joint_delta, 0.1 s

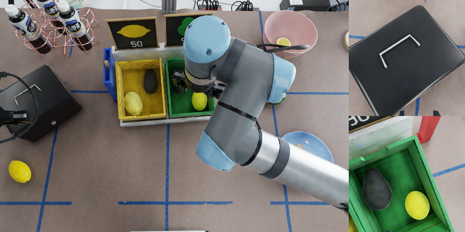R joints 37 -42 95 -105 105 81, 515 -94 174, 14 -7 -99, -35 -94 2, 70. L joints -43 -90 -125 -100 -106 -65, 426 408 178, 25 2 -97, 9 -100 0, 41. Camera 229 -12 786, 33 -2 -95, -1 -100 2

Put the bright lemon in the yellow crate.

R546563351475613798501 L500500500500500500499
